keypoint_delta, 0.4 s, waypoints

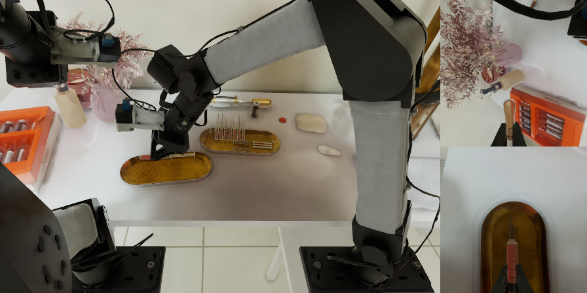R -126 425 406, -53 84 -8, -15 0 99, 9. L -261 230 409, -12 75 65, 14 66 -74, 7. Camera 486, 3 70 72, 100 -4 0

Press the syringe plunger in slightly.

R500517503504505509507505491 L500500500498495505500505494
